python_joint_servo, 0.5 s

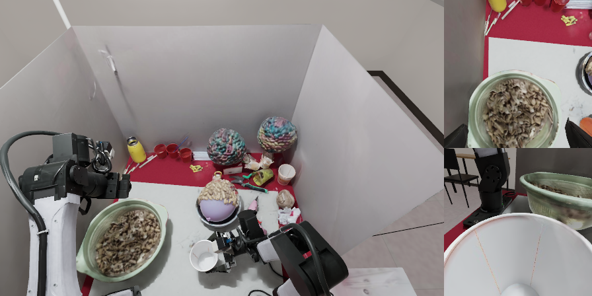R joints 25 92 16 30 -75 -48, 139 13 74, -24 95 -18, 96 26 6, 77. L joints 12 77 99 -85 5 12, 273 277 307, 47 1 -89, 0 -100 -2, 92. Camera -60 -24 861, 65 -3 -76, -3 -100 1
right.servo_j([0.431, 1.607, 0.276, 0.526, -1.308, -0.844])
right.gripper.move(0.077)
left.servo_j([0.213, 1.348, 1.724, -1.479, 0.093, 0.208])
left.gripper.move(0.092)

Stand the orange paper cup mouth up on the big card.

right.servo_j([0.423, 1.657, 0.234, 0.581, -1.335, -0.824])
right.gripper.move(0.072)
